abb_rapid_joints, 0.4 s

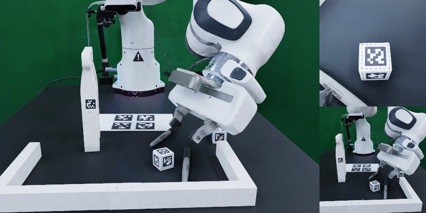R joints 39 33 -22 -125 -62 141 6, 529 76 66, 28 -65 -70, -92 -40 0, 57. Camera 1059 -27 279, -95 9 -30, 10 100 1
MoveAbsJ [38.8,33.0,-21.8,-125.2,-62.2,141.1,6.1], vmax, fine, tool0;
g_MoveTo 57.0;

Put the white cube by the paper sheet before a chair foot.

MoveAbsJ [38.8,32.3,-21.9,-125.9,-63.8,141.6,6.3], vmax, fine, tool0;
g_MoveTo 57.4;
